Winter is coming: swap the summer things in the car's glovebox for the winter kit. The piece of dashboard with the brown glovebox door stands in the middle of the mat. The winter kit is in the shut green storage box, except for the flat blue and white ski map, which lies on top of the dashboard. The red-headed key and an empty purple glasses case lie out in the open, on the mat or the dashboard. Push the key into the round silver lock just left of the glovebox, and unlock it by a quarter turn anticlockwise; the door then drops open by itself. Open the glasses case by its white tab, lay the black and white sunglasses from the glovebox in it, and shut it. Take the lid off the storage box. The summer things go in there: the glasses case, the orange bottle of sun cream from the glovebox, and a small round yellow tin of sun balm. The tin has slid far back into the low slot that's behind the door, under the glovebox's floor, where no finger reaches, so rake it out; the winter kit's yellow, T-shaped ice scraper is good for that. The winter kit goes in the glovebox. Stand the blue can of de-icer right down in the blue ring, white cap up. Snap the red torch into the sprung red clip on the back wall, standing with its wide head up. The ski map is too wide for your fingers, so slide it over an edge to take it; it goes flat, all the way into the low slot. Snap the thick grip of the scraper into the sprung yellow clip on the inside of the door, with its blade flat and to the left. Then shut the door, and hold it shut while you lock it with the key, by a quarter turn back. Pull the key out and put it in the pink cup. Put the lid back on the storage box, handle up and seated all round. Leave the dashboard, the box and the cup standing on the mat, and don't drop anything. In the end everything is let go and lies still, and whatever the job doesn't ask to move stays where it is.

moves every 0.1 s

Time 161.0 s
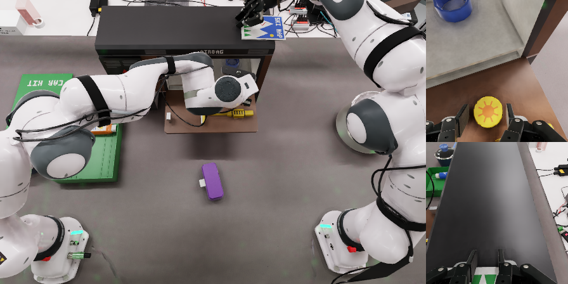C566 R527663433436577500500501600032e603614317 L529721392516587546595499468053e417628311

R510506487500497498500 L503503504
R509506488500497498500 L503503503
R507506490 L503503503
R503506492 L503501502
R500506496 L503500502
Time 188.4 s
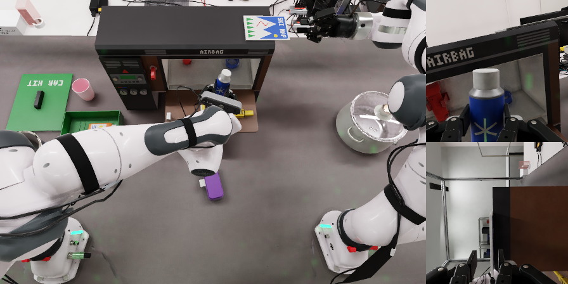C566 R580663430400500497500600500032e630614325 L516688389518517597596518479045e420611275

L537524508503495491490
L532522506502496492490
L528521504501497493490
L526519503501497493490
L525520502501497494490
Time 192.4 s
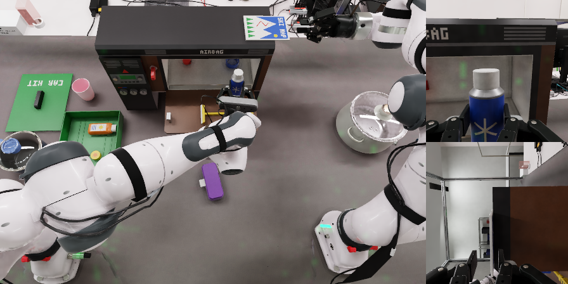C566 R580663430400501497501600500032e630614325 L529696396510510599599500490045e435629278

L508503535
L509504539
L510505539
L511506538503501502490
L512505537503501502490
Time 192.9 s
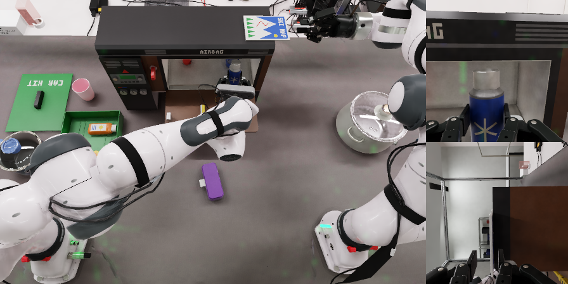C566 R580663430400501497501600500032e630614325 L528695406510511599600498491045e435631283

L513505536503501502490
L513504536503501502490
L512503536503501502490
L512504536502501502490
L511504535
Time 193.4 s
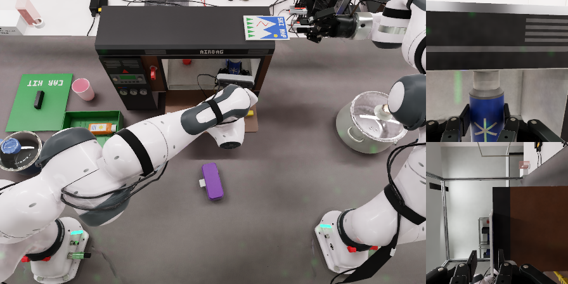C566 R580663430400501497501600500032e630614325 L528695417510510599600499490045e436636289

L511504534
L511505533
L511506531
L511507529
L511508527
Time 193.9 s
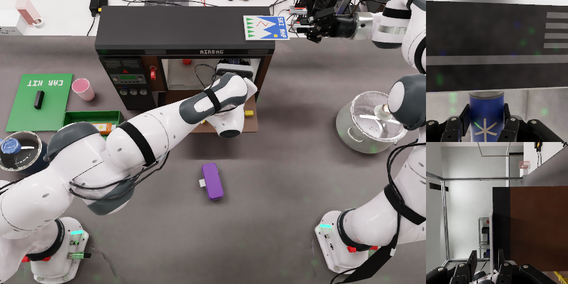C566 R580663430400501497501600500032e630614325 L528694427510510599600499490045e436641295

L511509524
L509508520
L508508518
L506508517
L505508516
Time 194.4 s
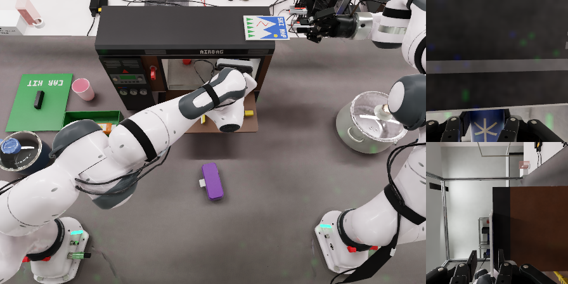C566 R580663430400501497501600500032e630614325 L529694432510509599600499490045e436645299

L504508516
L505508513
L506508511
L507508508
L507509507
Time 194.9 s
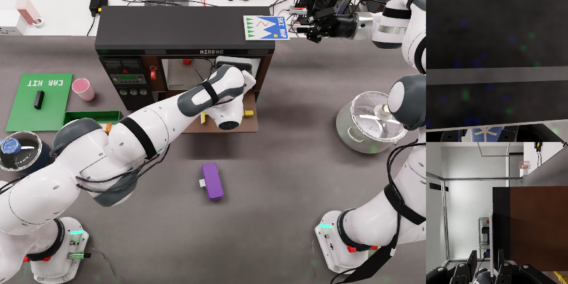C566 R580663430400501497501600500032e630614325 L528694434510509599600499490045e436646300

L507509507
L507509507
L507506507
L507500505
L507495502
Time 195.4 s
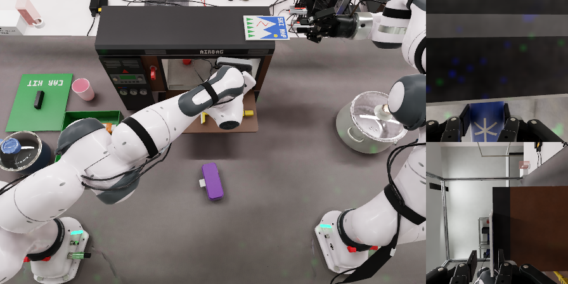C566 R580663430400501497501600500032e630614325 L529697436510510599600501490045e436649302

L505495500
L504494498
L502495498
L500497499
L498499499
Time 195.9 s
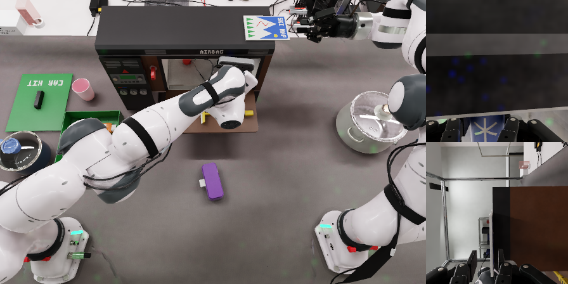C566 R580663430400501497501600500032e630614325 L530696436511509599599500489045e436651303

L497500499
L497500499
L497500499
L497500499
L497500499
L497500499
L497500499
L498499499
L498498499
L499498499
L499498499
L499498499
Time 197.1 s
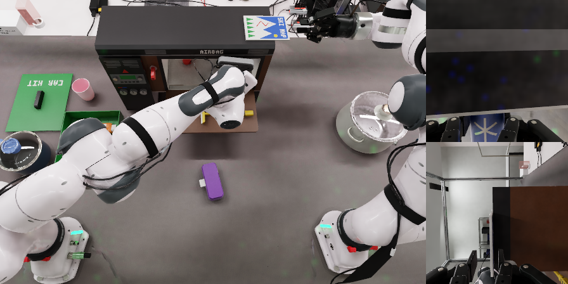C566 R580663430400501497501600500032e630614325 L530696436510509599599501490045e436650303

hold
hold
hold
hold
hold
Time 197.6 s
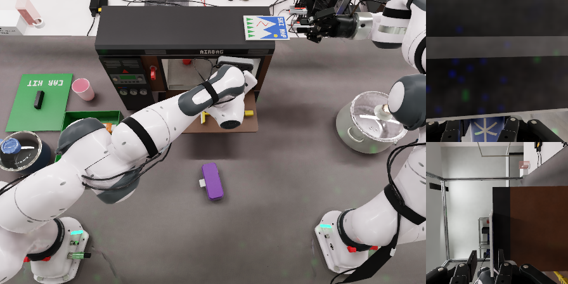C566 R580663430400501497501600500032e630614325 L530696436510510599599501490045e436650302

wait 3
L501503501
L501506502
L502509503
L503512504
L504512506
L505512507
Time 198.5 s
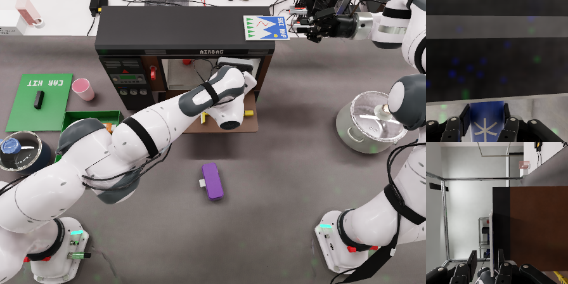C566 R580663430400501497501600500032e630614325 L529697436510510599599501490045e436650303

R496501501 L506511509
R492502501 L507511511
R488503502 L508511512
R485504503 L510511513
R484504503 L509511511501501499490
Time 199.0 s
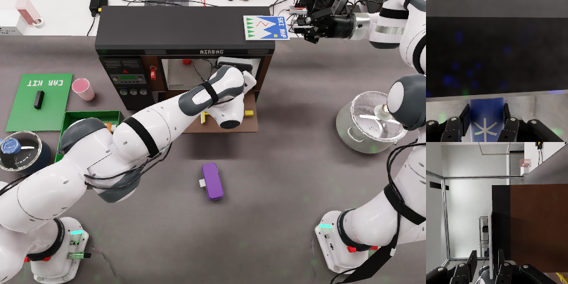C566 R578663430400500496500600500032e630615326 L529698437509510599600501490045e436652303

R482503503 L509512509
R480502502 L508512506502501499490
R479502501 L507513505503501499490
R479501501 L506514504504501499490
R481500501 L506512502505501499490
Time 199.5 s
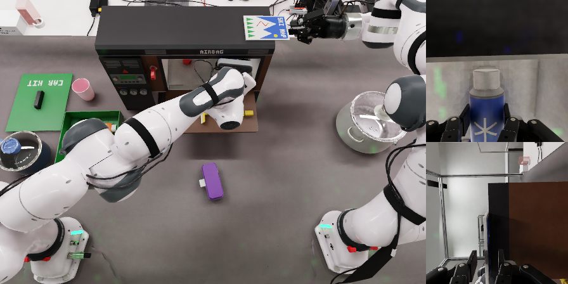C566 R571664430400501495501600499032e628615326 L529700437509510599600501491045e437653304

R483498501500503501500 L506508501506501498490
R488498501500503501500 L506506502506502499490
R489498501500503501500 L505506501506502499490
R490497501500503501500 L505505500506502499490
R488497501500503501500 L504505499506502499490
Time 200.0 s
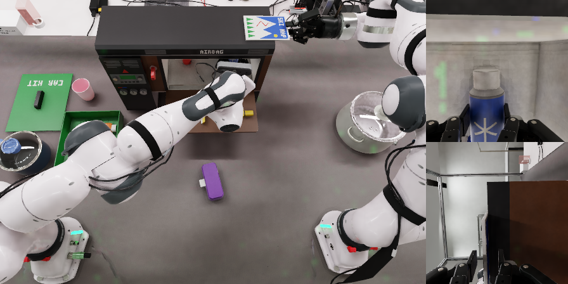C566 R568664430400501494501600500032e627615326 L529702437509507599600500491045e437654303

R487497500500504501500 L503504498506501500490
R489497500500504501500 L504503499505501500490
R492497500500503501500 L504503499504501500490
R495497499500503501500 L504504499504501500490
R497497500500503501500 L504504500503502500490
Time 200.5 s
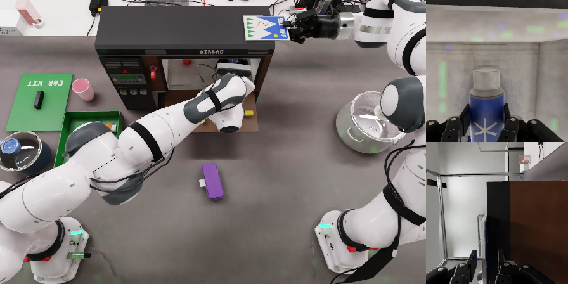C566 R566665430400501494501600500032e626615326 L529702437509505599600500491045e438655302

R497497500500504501500 L504504500503502500490
R497497500500504501500 L504504500503501500490
R497498498500503501500 L503503500
R498498497 L503503501
R500497497 L503503501
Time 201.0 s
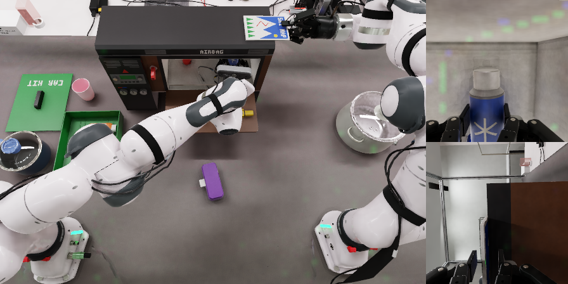C566 R564664430400500497500600499032e626614325 L529702436509501600600501491045e438656302

R502498498 L503502502
R502499499 L503502502
L503502501
L503502501
R499502500 L503502501
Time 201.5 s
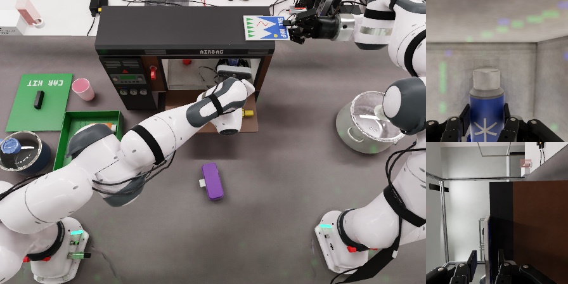C566 R565663430400500498500600499032e626613324 L529702436509501600600501491045e438656302

L503502501
L503502501
L503502501
L503502501
L503502501
R500501501500500500468 L503502501499501500517
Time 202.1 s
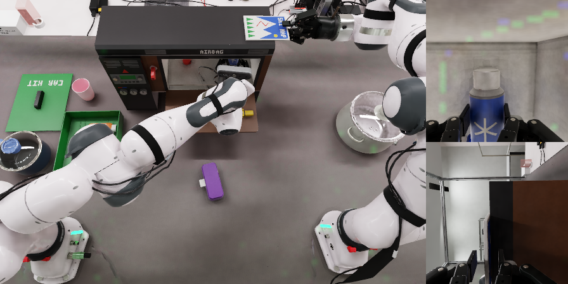C566 R565664430400500498500600500031e626613324 L529702436509501600600501491045e438656302

R500501501500500500468 L503502501499501500517
R500500501500500500470 L503502501499501500517
R500500501500500500486 L502502502499501500509
R500500501500500500495 L500500502
R500500501500500500495 L498499503
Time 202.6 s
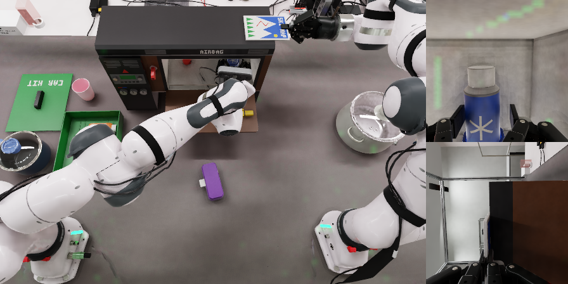C566 R565664430400500498500600500006e626613324 L530703436511501599599501489062e438657302

R500500501500500500495 L498498502
L498498501
hold
hold
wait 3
R507489499 L498498486
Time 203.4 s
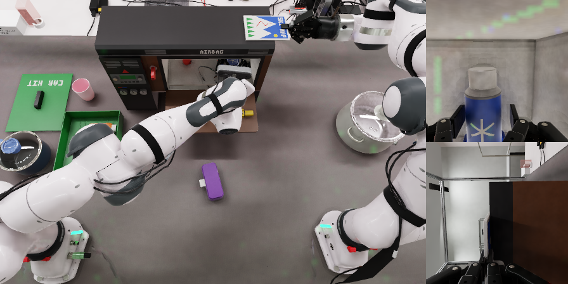C566 R565664430400500498500600500006e626613323 L530703437511502599599500489062e438657302

R514477497 L496497474
R520466491501498499495 L494495463
R524456483503496499495 L489494455
R521460473506492497495 L486492449498498500500
R517469466508489494495 L482490447496497500500
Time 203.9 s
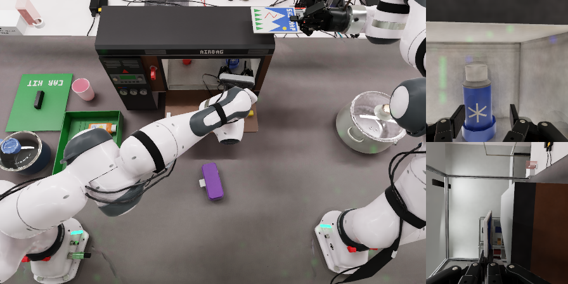C566 R570653428400500496500600506006e627610320 L532702424513503599599500487062e439649295

R513479464510487493495 L479489449495497501500
R511485464511487493495 L476489450494496501500
R512488465512487492495 L474490450493496501500
R514489465513487492495 L473492449492495501500
R513491472510490493495 L474496461493495500500
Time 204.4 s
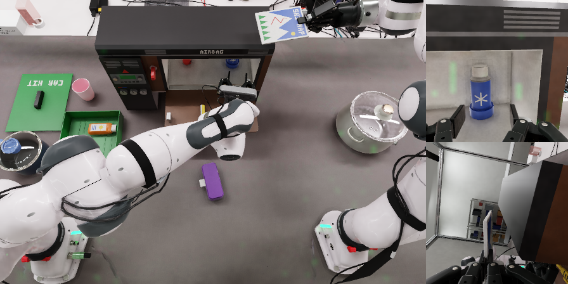C566 R573647418402509484505598521006e629607317 L531698407513510599599500487062e437635284

R516490471511490493495 L474500461488494500500
R519490468513489491495 L473503459484493500500
R519491468512489491495 L474503463484493501500
R519491467514489490495 L475504458481493501500
R519493466515488488495 L474508455478493501500
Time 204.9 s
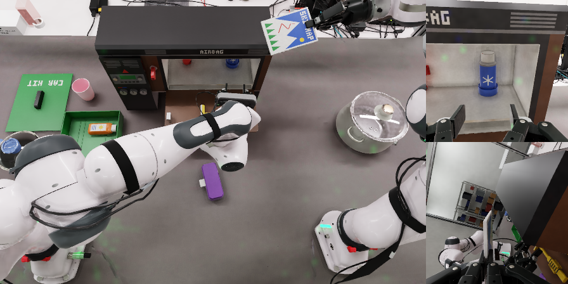C566 R577644410405520476510592538006e630605313 L528699393509526596600497492062e431624279

R516496471512490490495 L476508462481494501500
R512499473513490490495 L477511461481495501500
R509503474514489489495 L477514459480495501500
R507506476513490489495 L478516462481495501500
R506506479513490489495 L479517460480495501500
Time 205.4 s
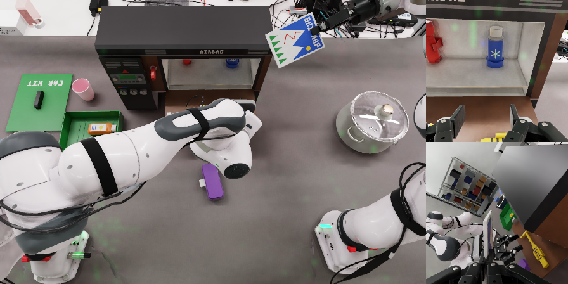C566 R580644403411534471514583554006e630602308 L525702378505547588600495497062e425616277

R508506481514490489495 L478519458479495500500
R509507483514491490495 L478519461480495501500
R510507485514491489495 L478520459480495501500
R511507486515491489495 L477522457480495501500
R512507486514491489495 L478523458481496501500
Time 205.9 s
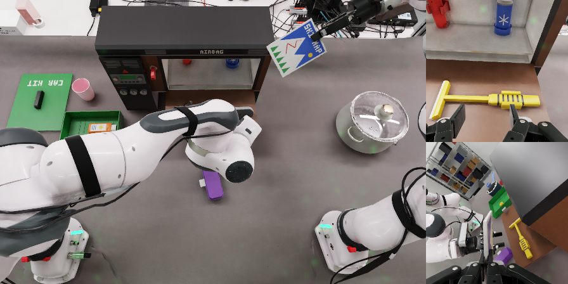C566 R581647400418548469514570570006e630600305 L522708363502565576600493503062e420612277

R512506487514492489495 L477525457480496501500
R513506488515492489495 L477526456480496501500
R513506488515492489495 L478526457480496501500
R512507488515492488495 L478527457480495500500
R511509488515492488495 L478529457479495500500
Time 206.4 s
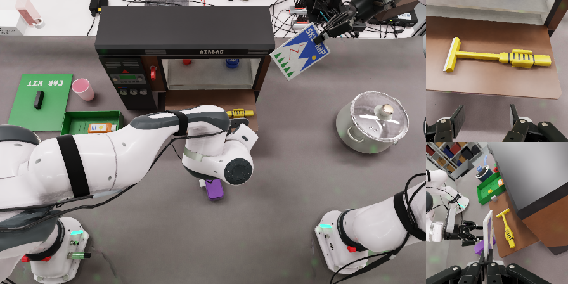C566 R583648399426560471514556582006e630598301 L519716349500579561600494507062e417609277

R509510487514492489495 L478528459480496500500
R508511487514491489495 L478529460479496500500
R507512487515491489495 L477530459479496500500
R507511487514492489495 L478527463480496501500
R507511487515492489495 L478528463479496500500
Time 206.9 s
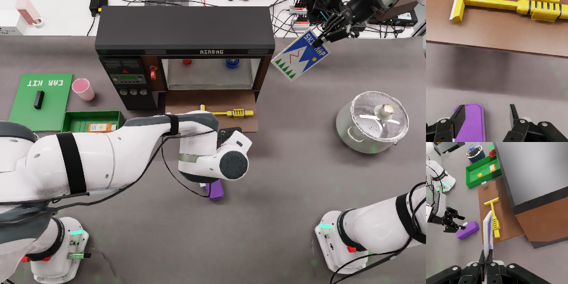C566 R584652399437575478511536593006e629596295 L515727333499592538599495513062e416608279

R508511487516491488495 L478530462478495500500
R508509487514492490495 L479526468481496500500
R508509487513491490495 L479525470481496500500
R510509488513491490495 L480524472482496500500
R510509490512492490495 L481523474482496500500
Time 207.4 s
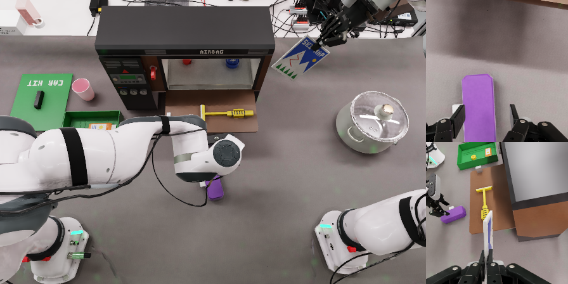C566 R584655398447584486504519598006e630594289 L511736323499599517598498518062e415608281

R509507490510494491495 L484519479486496500500e495500512
R510507490512492490495 L487514486491497500500
R512508491515489487495 L490509490494498501500
R512508491518487485495 L492507492495498501500
R511508490520486485495 L492506493496498501500
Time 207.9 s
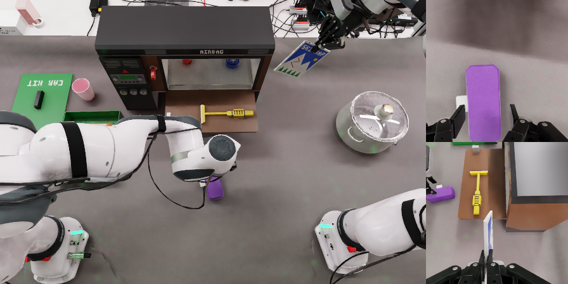C566 R586658399457590495495504600006e631593284 L510739320499599510598498520062e414608284

R512507490520486485495 L492506494496498501500
R513507490521486485495 L492506494496498501500
R515506490521486484495 L492506495497499501500
R515505490521486484495 L494504497
R514504490520486484495 L497502498
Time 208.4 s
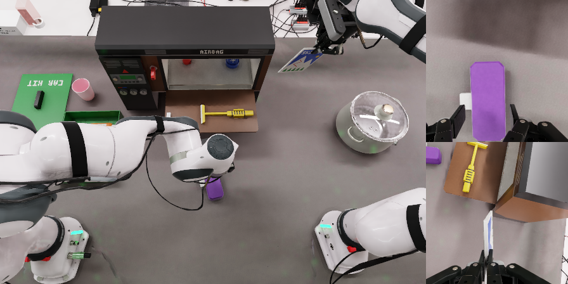C566 R587661400472595513477481595006e634592274 L508740319499600507598500521062e414608284

R514503491520486484495
R515503492520486484495
R515502493520486484495
R513501491515490488495
R512499491509494492495
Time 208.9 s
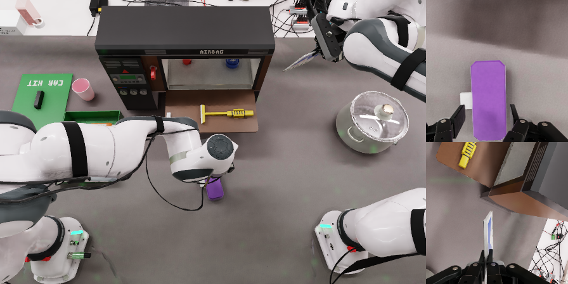C566 R589663400485593532458464583006e636592265 L508740318498600507598500521062e414608284

R511498491505496494495
R512497494503498495495
R511497496503499495495
R510497496503499496495
R508497496502499497495
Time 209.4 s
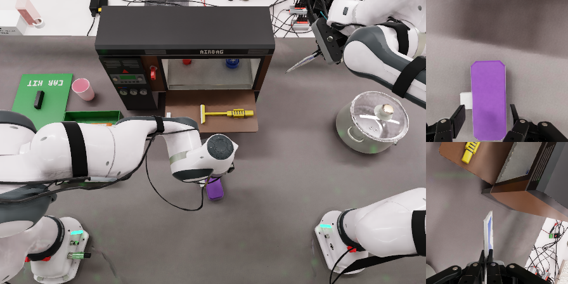C566 R590662399487593534455464581006e637592263 L508740318498600507598500521062e414608284

R506498496
R505498498
R503500499
hold
hold
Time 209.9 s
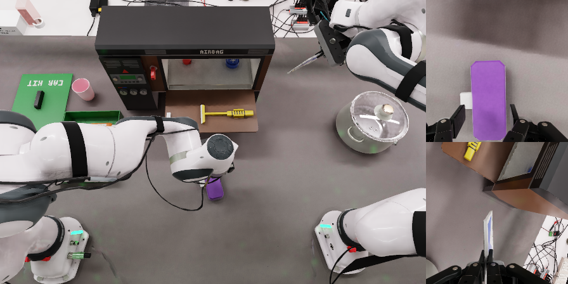C566 R592662398488593535454463581006e638593261 L508740318499600507598500521062e414608284

hold
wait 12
L499507507500500500522
L499515513500499500522
L497522518500499500520
L496529521500499500507
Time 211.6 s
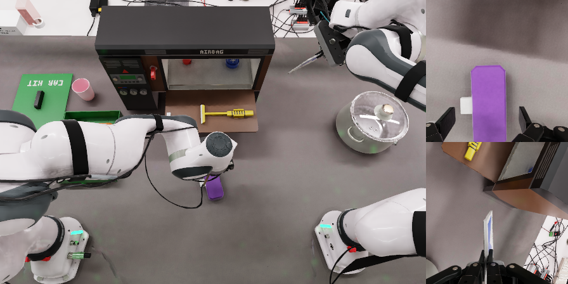C566 R592662398488593535454463581006e638593261 L507741321499600507598500522084e414609285

L497534519
R499499502 L498535517
R499499501 L500535512
R499499501 L502535509
L504527506
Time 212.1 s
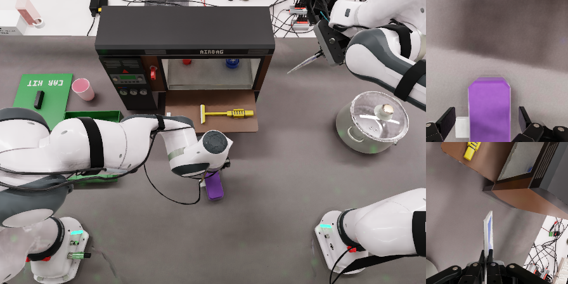C566 R592662398488593535454463581006e638592261 L505750325499600506597500522083e417612288

L505525505
L506523506
L507522506
L506521505
L505520504
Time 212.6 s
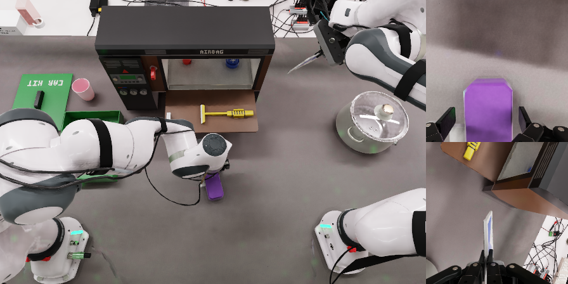C566 R592662398488593535454463581006e638592261 L505756325499600506598500522083e420615289

L504519503
L503519502
L502518502
L502516502
L502514502
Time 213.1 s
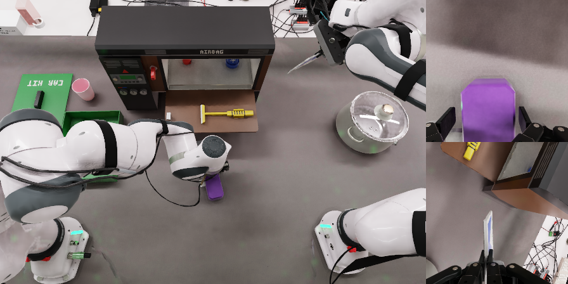C566 R592662398488593535454463581006e638592261 L505759324499600505598500522083e421616290

L502512502
L503510503
L503510503
L503510503
L502509503
L503507503
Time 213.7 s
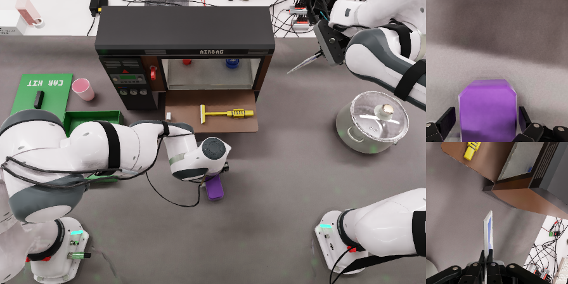C566 R592662398488593535454464581006e638592261 L505762324499600506598500521083e422618290

L503503502
L503500502
L501498501
L500498501
L498499500
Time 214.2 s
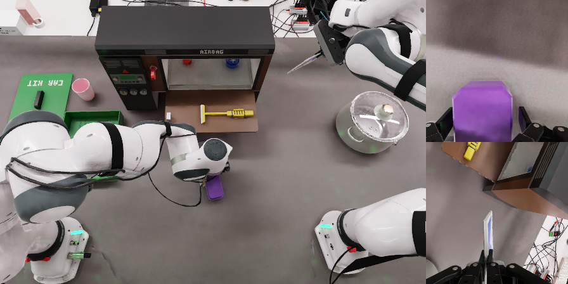C566 R592662398488593535454464581006e638592261 L506762325499600507598500522083e423619290

L498499500
L498499499
L498499499
L498499499
L498499499
L498499499
L498499499
L498499499
L498499499
L498499499
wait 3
L499499499500500500460
L499499499500500500460
L499499499500500500462
L499499499500500500479
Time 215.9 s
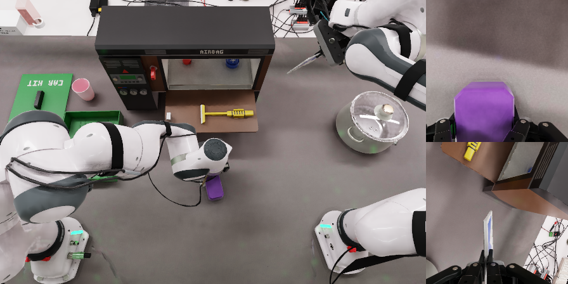C566 R592662398488593535454463581006e638592261 L506762325498600507598500522063e423619290

L499499499500500500481
L499499499500500500481
L499499499500500500481
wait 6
R490503490501496495495
R480506480502491490495
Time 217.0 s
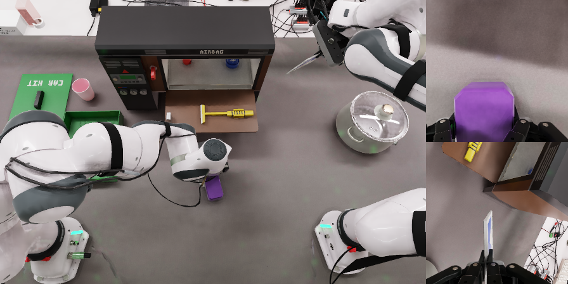C566 R590662397488593535452464580006e637592261 L505762325498600507598500522063e423618290

R479507478503490489495 L502499501
R478509474504487485495 L502499501
R480510471505486483495 L502499501
R488508475504489485495 L502499501
R485507473505488485495 L502499501
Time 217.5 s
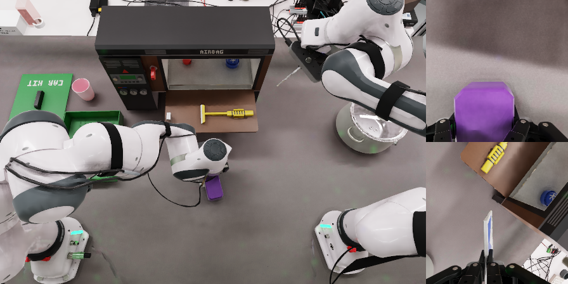C566 R577665389497594535434472570006e636592260 L505762325498600507598500522063e423618290

R484506472506486483495 L502499501
R490504477505489486495
R489504477505489486495 L500485498
R490504479505489485495 L498470496
R491503482506489486495 L497465495
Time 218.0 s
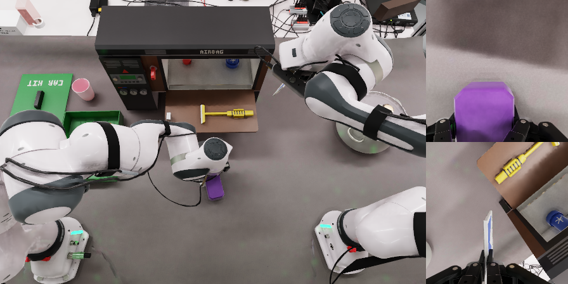C566 R568667380506593537420482558006e634593258 L506759325499600507598500522063e421616289

R489503481506488485495 L483463496
R487503482506488485495 L470465498
R489503483505488485495 L463472499500500501490
R488504486505488485495 L455479503
R487505489505488485495 L450485507500502502490
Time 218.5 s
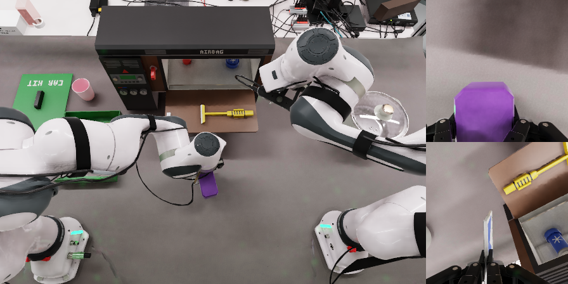C566 R561668372514590542411493545006e633593257 L497747325498600508597500523063e412608286

R486505491504487485495 L447489510500503502490
R490505496503490488495 L458493510500503501490
R488506499503490488495 L460493511
R485507502504489487495 L460492512500503500490
R481508501504488485495 L456491513
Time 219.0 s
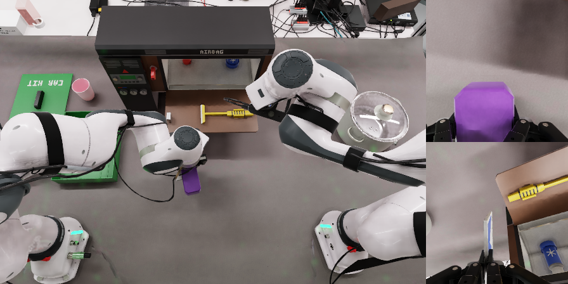C566 R555670367520586546406505533006e631593258 L481744328494600508597504522063e403602284

R484507503504490488495 L465492512
R482506503504490488495 L464491512
R482505504504489487495 L462491513500503499490
R480506502504488486495 L457491515499503499490
R483505503504490488495 L465492513
